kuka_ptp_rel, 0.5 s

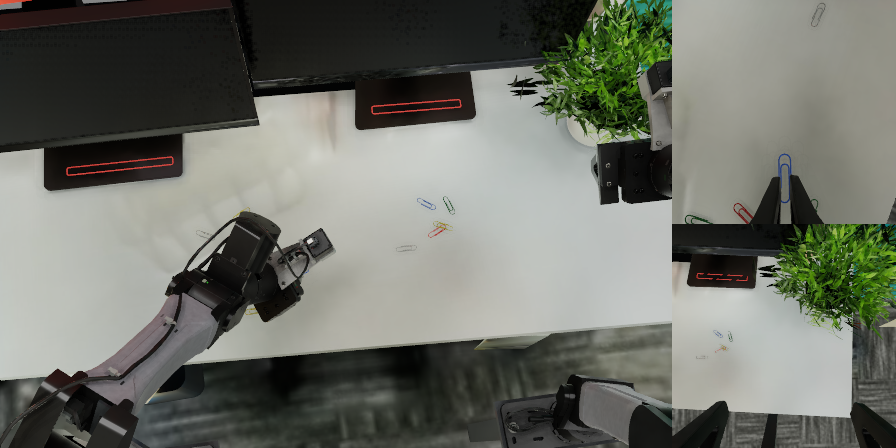R joints -14 77 100 -83 -5 -11, 281 -361 322, 48 -2 -88, -2 -100 2, 92. L joints -37 89 46 -16 14 27, 260 65 62, 24 -48 -84, -92 -38 -5, 8. Camera 4 37 1120, 29 -4 -95, -13 -99 0

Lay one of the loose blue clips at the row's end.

L: PTP_REL {A1 -0.38, A2 4.12, A3 0.81, A4 -0.04, A5 4.49, A6 10.82}
L: GRIP(0.0)
